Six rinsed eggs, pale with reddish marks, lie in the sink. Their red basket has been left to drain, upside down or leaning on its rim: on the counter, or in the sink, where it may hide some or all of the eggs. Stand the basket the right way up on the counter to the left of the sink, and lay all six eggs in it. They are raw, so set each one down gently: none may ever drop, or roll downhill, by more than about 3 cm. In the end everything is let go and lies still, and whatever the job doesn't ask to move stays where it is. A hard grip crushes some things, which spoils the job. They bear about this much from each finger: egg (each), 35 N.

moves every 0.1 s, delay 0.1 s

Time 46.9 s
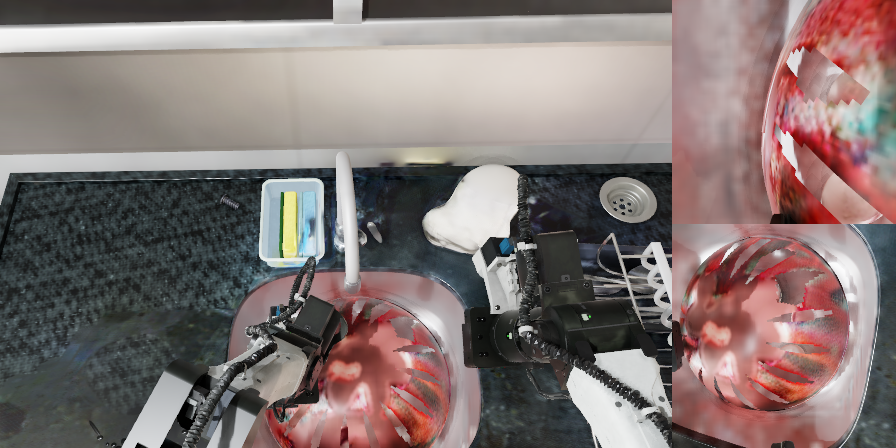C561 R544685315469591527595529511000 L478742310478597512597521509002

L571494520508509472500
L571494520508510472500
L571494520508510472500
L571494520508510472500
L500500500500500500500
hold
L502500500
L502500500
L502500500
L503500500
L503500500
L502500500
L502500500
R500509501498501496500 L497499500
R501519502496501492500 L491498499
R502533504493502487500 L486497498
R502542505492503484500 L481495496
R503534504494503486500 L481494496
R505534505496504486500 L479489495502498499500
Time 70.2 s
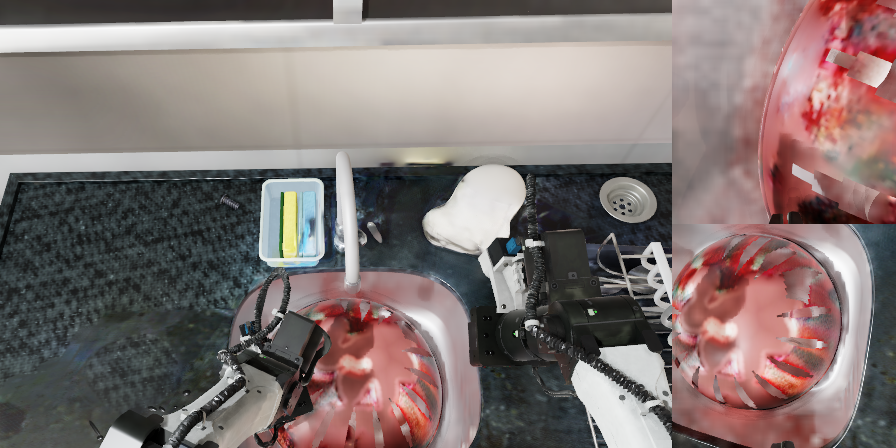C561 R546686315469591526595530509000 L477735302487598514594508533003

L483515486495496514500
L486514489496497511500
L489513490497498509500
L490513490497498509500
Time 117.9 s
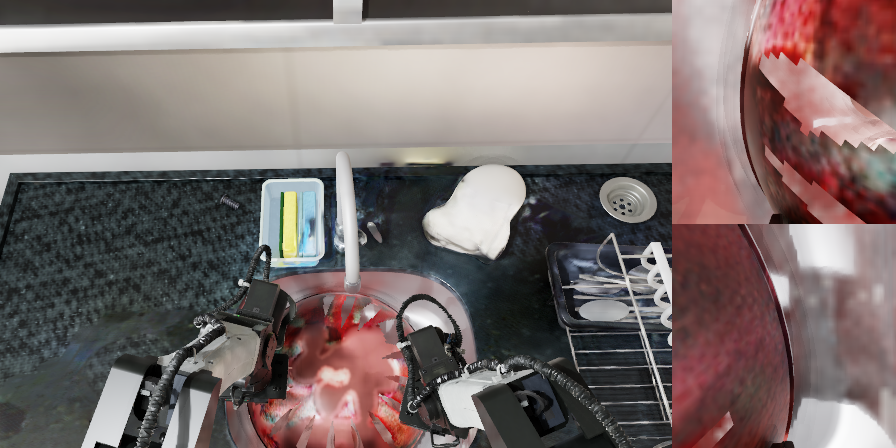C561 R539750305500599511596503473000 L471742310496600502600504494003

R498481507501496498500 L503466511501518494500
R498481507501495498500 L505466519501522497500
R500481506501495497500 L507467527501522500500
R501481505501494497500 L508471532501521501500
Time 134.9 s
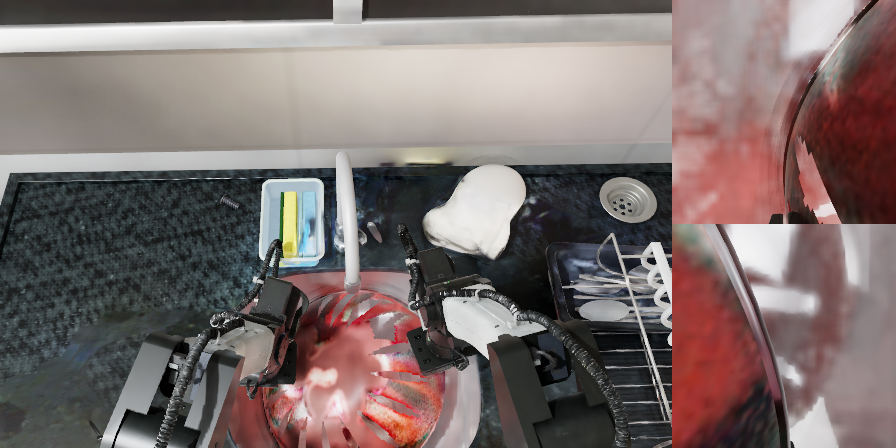C561 R544743325509600500595492531000 L472750320489599513599511498003

R475497482491500512500 L509496493497505495500
R473496482491499515500 L509495493496505495500
R470495481490498517500 L509494493496504495500
R467494481490495519500 L509492493495503496500
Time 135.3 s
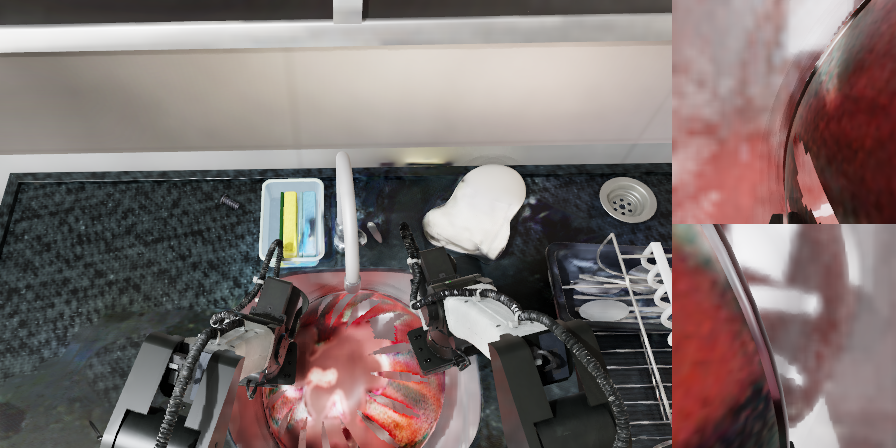C561 R544743325507600500595493530000 L472750320490599513599511496003

R465493481491493520500 L509490493495502497500
R463491480491491522500 L508488493495501498500
R461490480491490523500 L507486494495500499500
R459489479491490524500 L507484494495500499500
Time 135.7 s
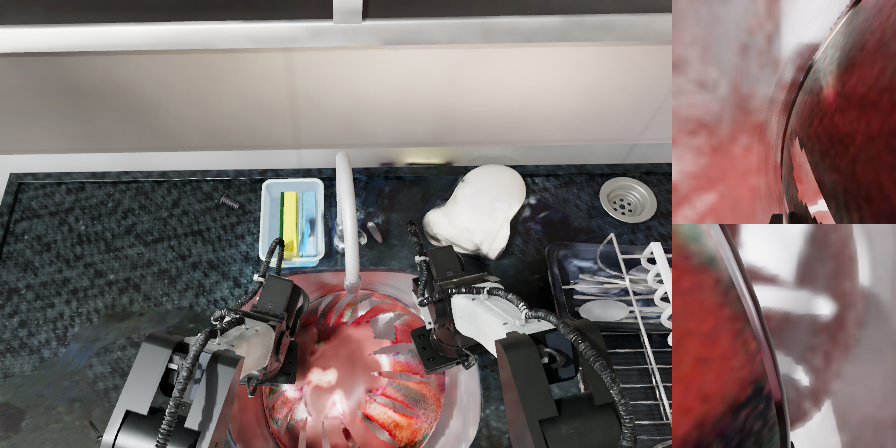C561 R543743325501600498595500531000 L472750320490599512599511495003

R458487479491489524500 L506482495496500499500
R459487479490491523500 L506481496497500499500
R460487478490492523500 L507479498497500498500
R460486477489494522500 L508476500498501497500
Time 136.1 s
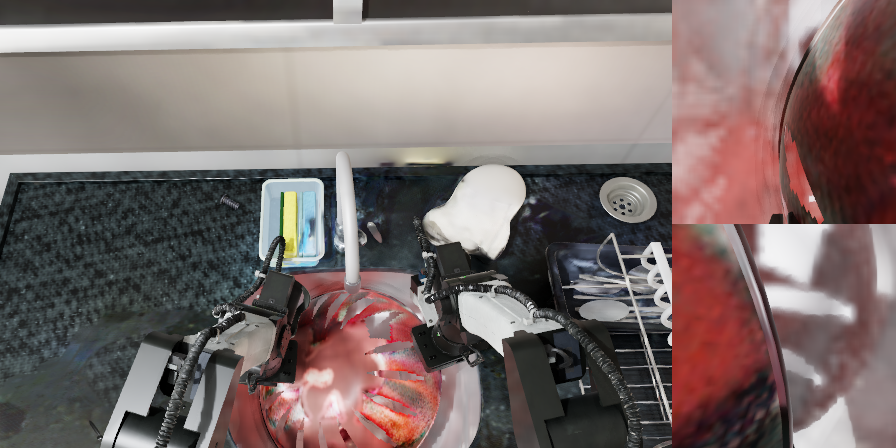C561 R541742325492600498594508534000 L471748319488599508599513494003

R461486475488496521500 L510474502498502496500
R461485475487498521500 L510473504499502496500
R462484475487499521500 L509471506500503495500
R462485476487498519500 L509474507501503495500
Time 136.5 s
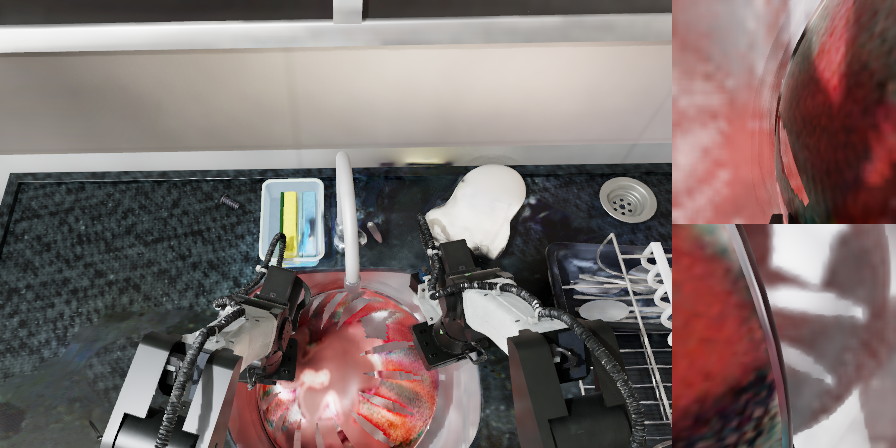C561 R540741325486599496593515534000 L471746319487599504599513494003

R462484476487499519500 L508473508502503495500
R461483477487500519500 L507472509502502496500
R461483477487500520500 L507470511503502495500
R460483478487500521500 L506468511504501495500
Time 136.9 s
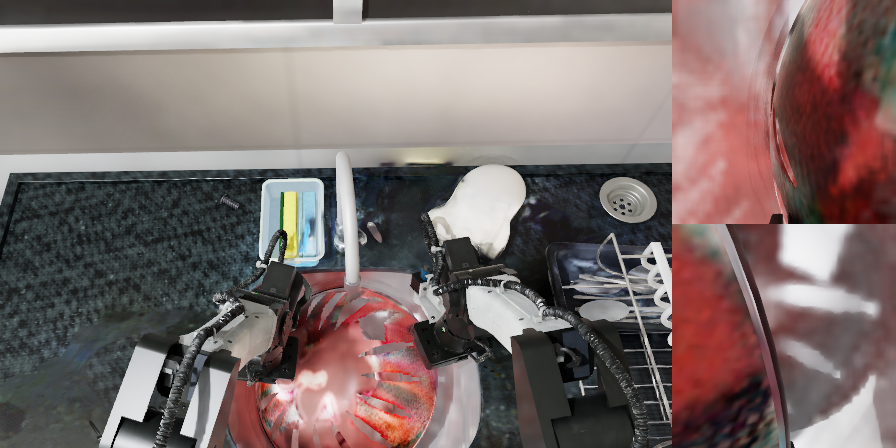C561 R539740324482598493593520532000 L472743318488599501599512492003

R461484479489499520500 L506470512505501495500
R461484480489499520500 L505470513505500495500
R461483480489498520500 L503470515506499495500
R462483481490498519500 L503472515506499495500
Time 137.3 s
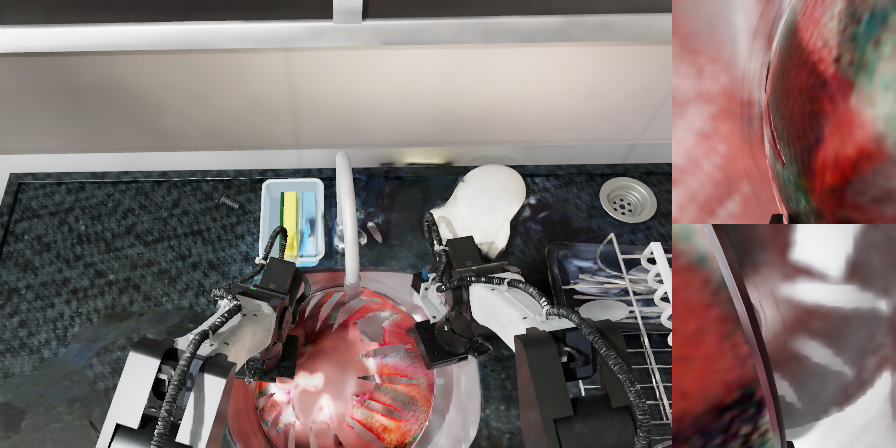C561 R538738323477597490592525530000 L472740317489599499599511491003

R462483482490498520500 L502470516507498495500
R462483482491497520500 L501468517507498494500
R463483484491497520500 L501470518507498494500
R464482484492496520500 L500469518508497494500
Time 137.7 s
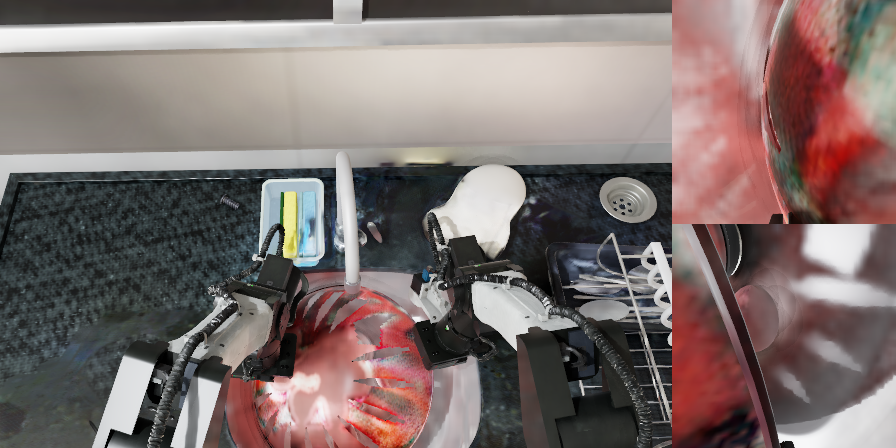C561 R536737322472595487591531528000 L472738317490599498599510492003

R465482484492496519500 L500468519508497494500
R467483485492496518500 L500469520509498495500
R469483485492496517500 L500468522509497494500
R472483486493495516500 L500467522510497494500
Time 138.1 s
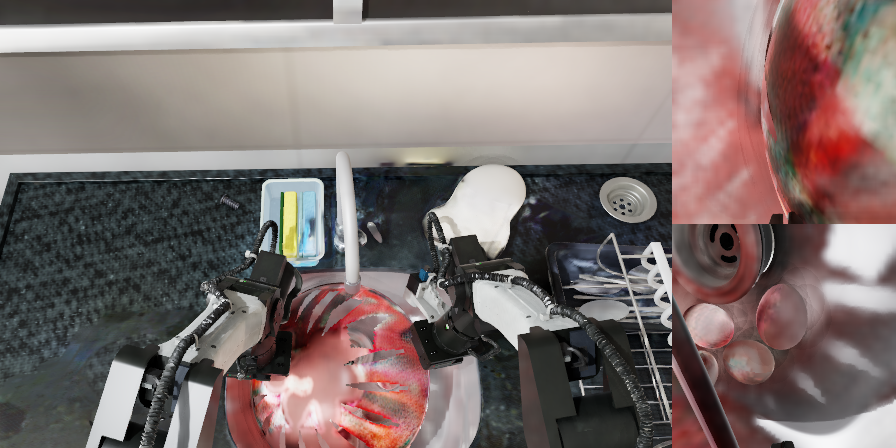C561 R533735321465592485588538528000 L471735316491600496599508493003

R475485486493496514500 L501469523510498494500
R477485487494495513500 L501468523510498495500
R479485488495495513500 L499468524510497495500
R482487489495495511500 L497471523510497496500
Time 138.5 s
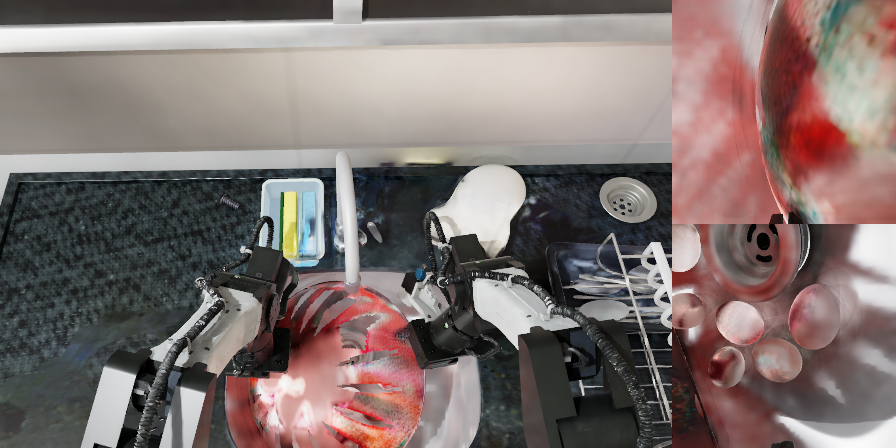C561 R530733320458589483585546528000 L471733316494600496600506494003

R485489490496495508500 L497473523511498496500
R489491491496495506500 L497475523511498497500
R490493492497495504500 L497476523511498498500
R491494492497495504500 L496477523511498498500
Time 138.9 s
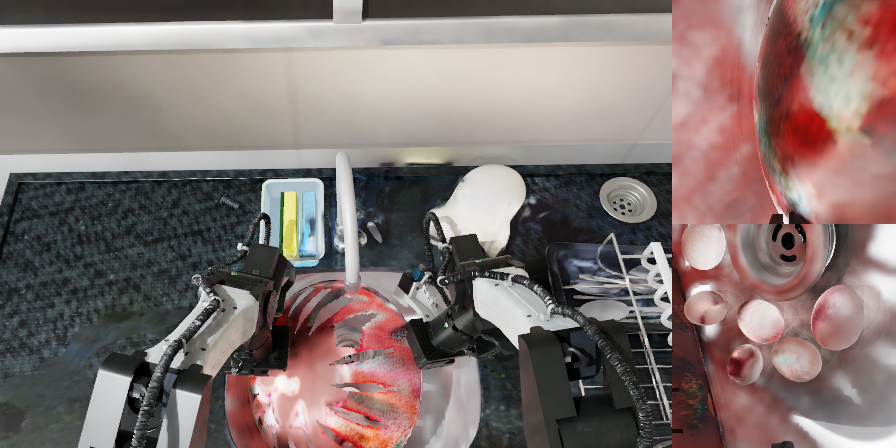C561 R528731319452586481581551528000 L472731316496600496600504495003

R492495493497495503500 L496478523511498498500
R493496493498496502500 L496480522510499499500
R497500495498498501500 L496486518508499501500
R501503497 L494494511505499502500
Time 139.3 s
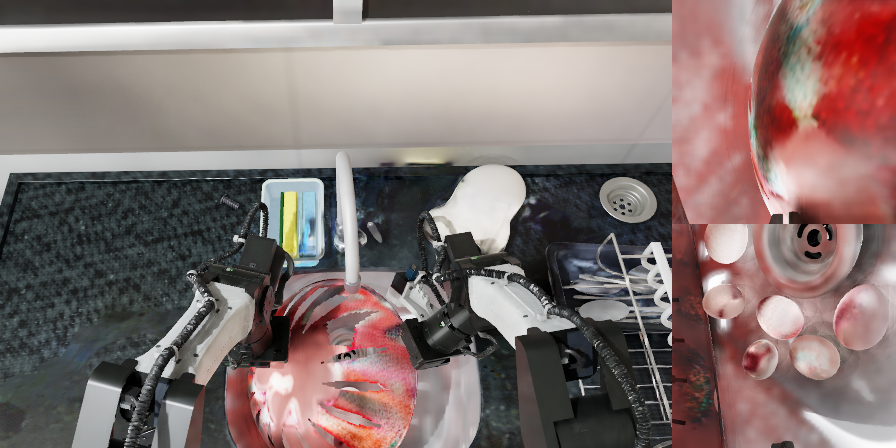C561 R525729318450584478578555530000 L473726319500600501600500496003

R504503499 L493500505502499503500
R505504501 L492502502501500503500
R505504501 L493502501
R505504501 L494502500
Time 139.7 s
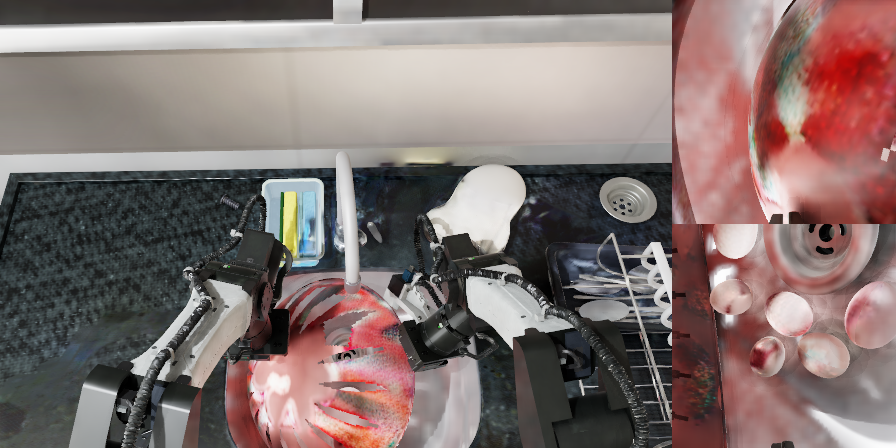C561 R524729317449583476577556530000 L473725321500600504600500496003

R505504501 L496502499
R505504501 L497502498
R504503501 L498502498
R503502501 L499502497
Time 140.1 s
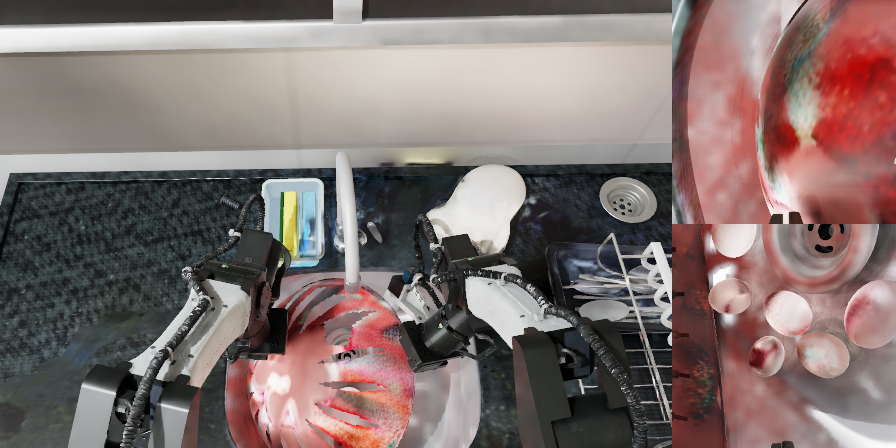C561 R524729317449583476577556530000 L472725322499600505600501496003

R502502501 L499502497
R502502501 L500502497
L500502497
L500502497
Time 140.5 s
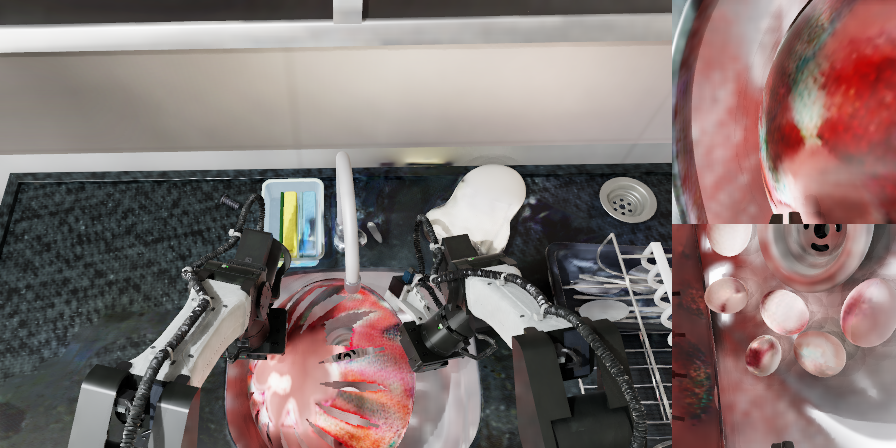C561 R525729316450583476578555530000 L472725322498600505600502496003

L500502497
L500501498
hold
hold
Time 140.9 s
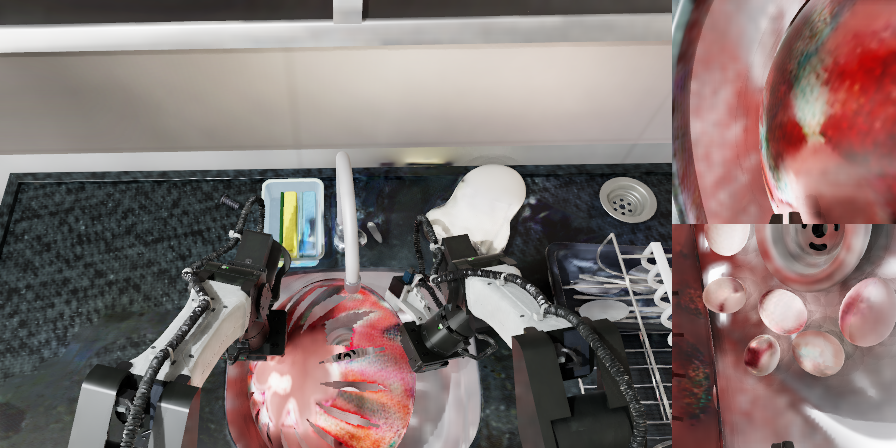C561 R525730316451584476578555530000 L472726321498600505600502496003

hold
L493487500
L485474500
L485474500
R497497500501501500500 L481465498500497500500
R495494499502502500500 L480461497501496501500
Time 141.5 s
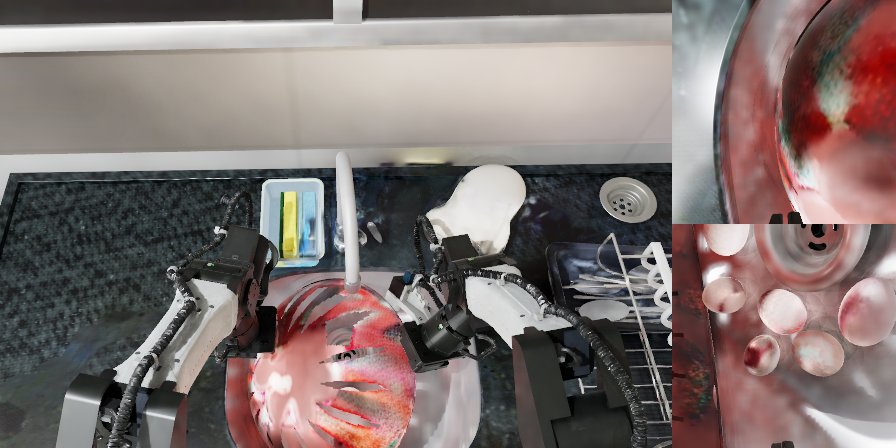C561 R525730316451584476578555530000 L468721322498600506600502497003

R493492498503503501500 L476457495501495501500
R494490498503502501500 L479463496501496501500
R490481499506504502500 L476465493501495502500
R485473500508505502500 L474468489500494502500
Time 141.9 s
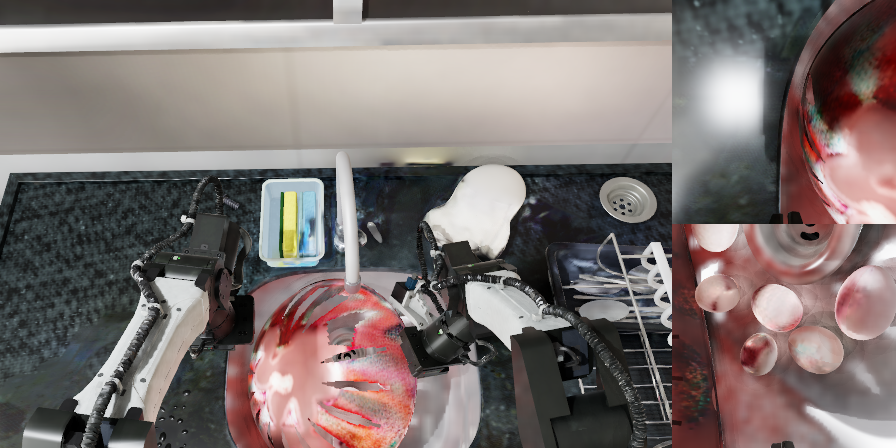C561 R525732315451584476580554525000 L461711322498599510600502502003

R481467500510506503500 L469465485500493503500
R480467503510504503500 L474470487500494502500
R480469503510504503500 L473471486501494503500
R481471501510505503500 L472472485501494503500
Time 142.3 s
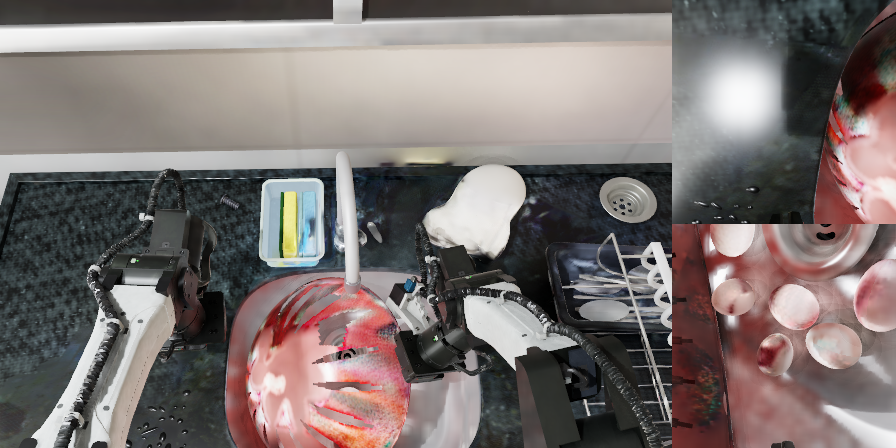C561 R522727313450585481582553523000 L453703319495599513599504509003

R480470498510506504500 L467470482501493503500
R482472500509504504500 L473475483500494502500
R482473502509503504500 L473477482499494502509
R483475501509503504500 L473477481499495502509
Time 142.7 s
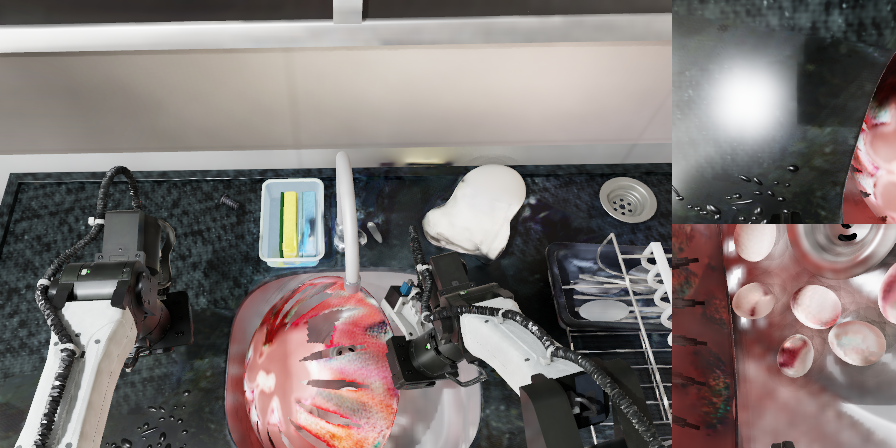C561 R519724311449585486582553521000 L444695316492598516598505517003

R483476497509503503500 L468473479500494502500
R485476498509502503500 L474475483501495502500
R485476499510501503500 L474473483502495502515
R485477498509501503500 L474473483502495502515
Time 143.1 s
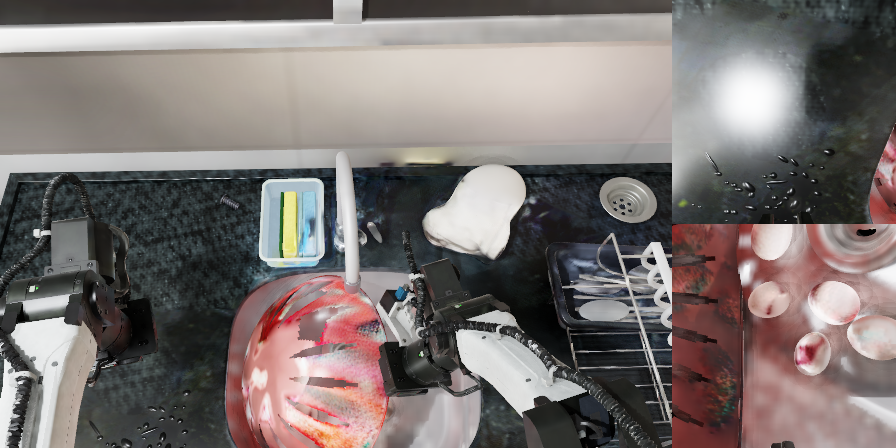C561 R516721308448585489583553519000 L434689311489598517597506524015

R485477495509502503500 L468470482502493503507
R486478497509501503500 L474473486502494502500
R486479497509501503500 L475472486503495502514
R486480498510501503500 L474472483503495502514
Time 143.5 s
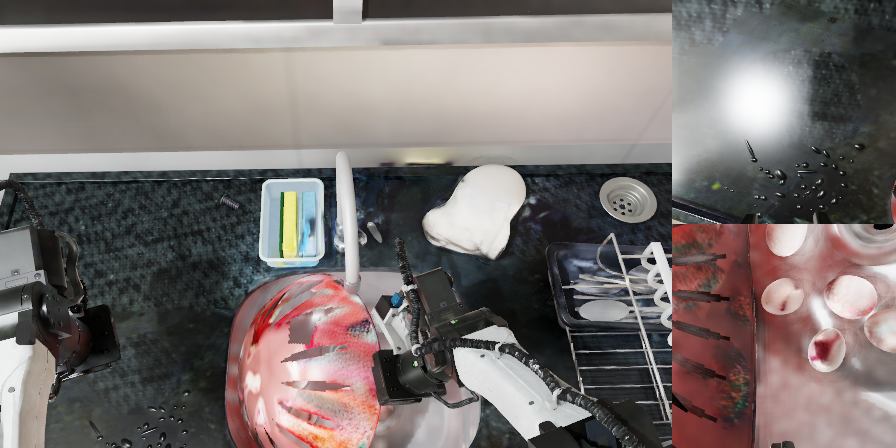C561 R513718305447585492583553518000 L425682306486597519594508532029

R485479496510501503500 L470469480503494503508
R486480498510500503500 L477472485503495502500
R487480498509500503500 L478472485503496502515
R488481498508501502500 L476473483503495502515
